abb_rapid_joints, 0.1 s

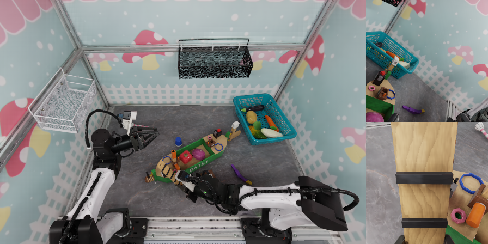R joints 72 79 33 20 9 -1, 151 63 140, 43 78 -45, 90 -43 10, 30. L joints 3 62 38 34 72 -46, 276 158 335, 36 -93 6, -76 -26 60, 48. Camera -118 47 886, 63 0 -78, 0 -100 0
T_ROB_R: MoveAbsJ [71.8,79.3,32.9,19.7,9.3,-1.5], vmax, fine, tool0;
T_ROB_R: g_MoveTo 29.5;
T_ROB_L: MoveAbsJ [2.9,61.5,37.7,34.2,71.8,-45.9], vmax, fine, tool0;
T_ROB_L: g_MoveTo 47.8;

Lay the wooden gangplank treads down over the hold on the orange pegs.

T_ROB_R: MoveAbsJ [65.5,74.0,31.2,26.7,-1.0,-2.6], vmax, fine, tool0;
T_ROB_R: g_MoveTo 0.0;
T_ROB_L: MoveAbsJ [1.5,63.6,39.7,43.1,73.7,-51.0], vmax, fine, tool0;
T_ROB_L: g_MoveTo 47.4;
